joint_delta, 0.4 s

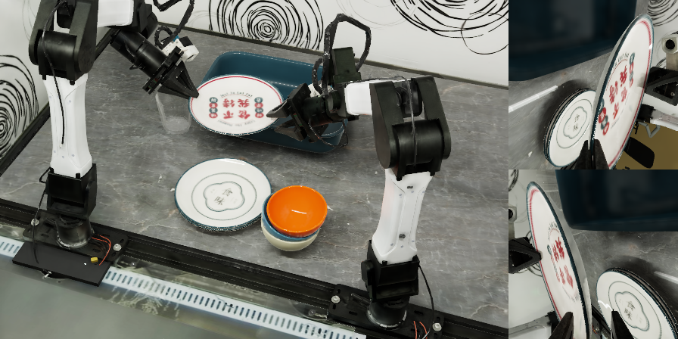R joints 29 94 57 -10 -40 57, 298 -10 149, 14 81 -57, -12 -56 -82, 30. L joints 3 104 75 -67 55 7, 319 182 156, -2 -81 -58, -1 -58 81, 3. Camera -765 -302 1089, 68 22 -70, 31 -95 0

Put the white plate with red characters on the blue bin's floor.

R498499494511498510476 L500500500500500500497
